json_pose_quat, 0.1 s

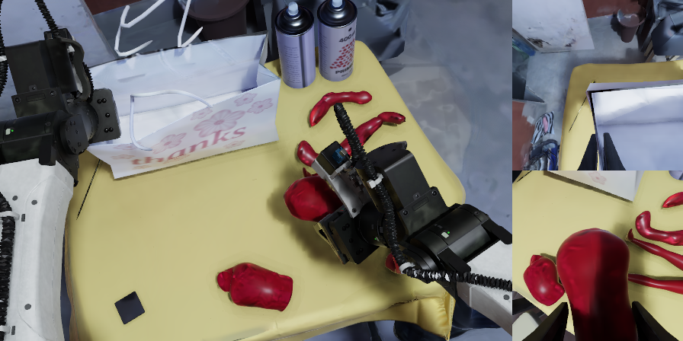R 271 -87 147, 49 41 -77, 48 -86 -15, 60. L 469 229 256, 66 11 -74, 3 -99 -12, 6. Camera 9 -10 861, 45 3 -89, -19 -97 -12
{"right": {"position": [0.271, -0.087, 0.147], "rotation": [0.155, -0.915, -0.213, -0.305], "gripper": 0.060}, "left": {"position": [0.469, 0.229, 0.256], "rotation": [0.064, -0.934, 0.008, -0.352], "gripper": 0.006}}

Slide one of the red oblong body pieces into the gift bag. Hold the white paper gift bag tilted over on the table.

{"right": {"position": [0.283, -0.079, 0.163], "rotation": [0.191, -0.917, -0.227, -0.268], "gripper": 0.018}, "left": {"position": [0.461, 0.232, 0.269], "rotation": [0.132, -0.898, -0.029, -0.419], "gripper": 0.000}}
